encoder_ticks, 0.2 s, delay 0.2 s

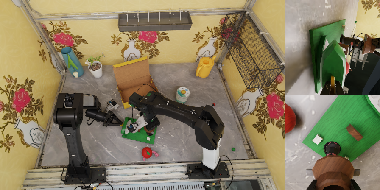R joints 52 109 90 -72 0 -64, 219 -24 108, -1 -2 -100, 90 44 -2, 39. L joints -2 125 66 -64 66 36, 265 142 44, -26 -90 -35, -9 -33 94, 4. Camera -122 11 919, 55 0 -84, -3 -100 -2
2641,3293,3075,1230,2051,1323,39,2022,3466,2796,1320,2795,2453,4

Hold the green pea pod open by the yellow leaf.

2641,3293,3076,1230,2051,1323,28,2023,3474,2799,1302,2792,2476,0
